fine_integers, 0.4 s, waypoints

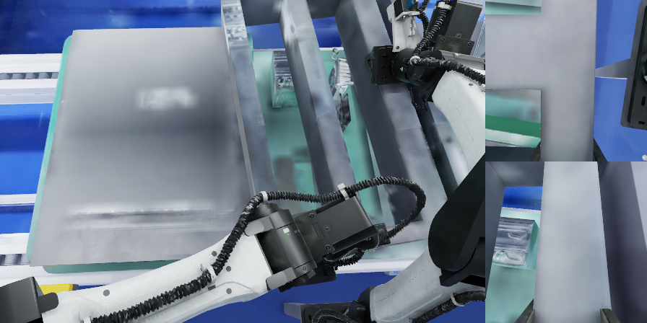R 499 -315 145, 69 8 -72, 11 -99 -1, 44. L 130 -142 124, 8 -39 -91, -99 -12 -4, 30. Camera 62 0 713, 36 -4 -93, -4 -100 2
49892,-31457,14522,-28619,-1597,-11596,4422,12998,-14169,12391,21277,-19062,4869,2995

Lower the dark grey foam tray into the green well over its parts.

49926,-36922,12603,-29102,-302,-11658,0,14360,-16739,11136,20169,-19648,4289,0
